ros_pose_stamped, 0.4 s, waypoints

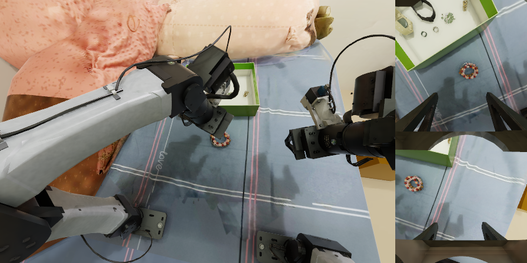R 266 -214 151, 36 14 -92, 33 -94 -2, 82. L 294 35 143, 27 -16 -95, -42 -91 3, 86. Camera 64 -5 565, 41 15 -90, 17 -98 -8
right_pose: {position: {x: 0.2662, y: -0.2137, z: 0.1505}, orientation: {x: -0.967, y: -0.165, z: -0.192, w: 0.041}}
right_gripper: {position: 0.0816}
left_pose: {position: {x: 0.2942, y: 0.0350, z: 0.1426}, orientation: {x: 0.965, y: -0.209, z: 0.152, w: 0.050}}
left_gripper: {position: 0.0863}

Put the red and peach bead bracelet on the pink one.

right_pose: {position: {x: 0.2662, y: -0.2139, z: 0.1507}, orientation: {x: -0.967, y: -0.164, z: -0.192, w: 0.040}}
right_gripper: {position: 0.0820}
left_pose: {position: {x: 0.2818, y: 0.0638, z: 0.1502}, orientation: {x: 0.963, y: -0.218, z: 0.146, w: 0.057}}
left_gripper: {position: 0.0871}
